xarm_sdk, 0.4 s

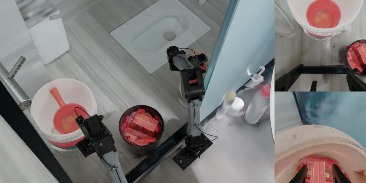R 270 -553 301, -48 -78 -40, -84 53 -2, 42. L 273 167 506, 48 1 -87, 1 -100 0, 92. Camera -224 349 1874, 35 -31 -89, -66 -75 0
right.set_servo_cartesian([270.4, -553.4, 300.8, -176.7, -66.1, -125.3])
right.set_gripper_position(392)
left.set_servo_cartesian([273.1, 167.2, 506.2, -179.8, -29.0, 0.4])
left.set_gripper_position(850)

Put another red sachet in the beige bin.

right.set_servo_cartesian([280.4, -496.8, 331.6, -173.0, -62.7, -121.2])
right.set_gripper_position(385)
left.set_servo_cartesian([273.1, 167.3, 506.4, -179.7, -29.1, 0.4])
